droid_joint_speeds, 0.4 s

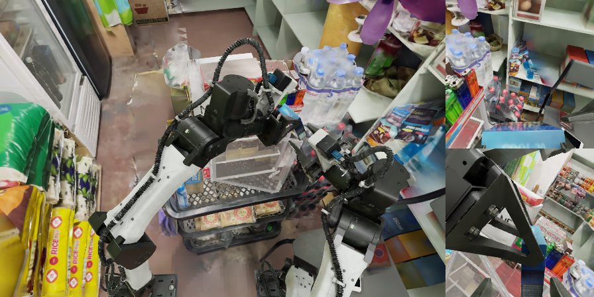R joints -32 45 65 -16 -64 -24, 244 -203 461, 85 53 3, 46 -76 46, 50. L joints -49 103 129 -42 17 -1, 293 -177 477, 38 -88 -27, -90 -42 11, 50. Camera -84 -4 901, 57 -3 -82, -4 -100 1

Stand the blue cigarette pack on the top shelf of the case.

[0.16, 0.04, -0.01, 0.06, 0.17, 0.01, 0.47, 0.00, 0.00, 0.00, 0.00, 0.00, 0.00, 0.51]
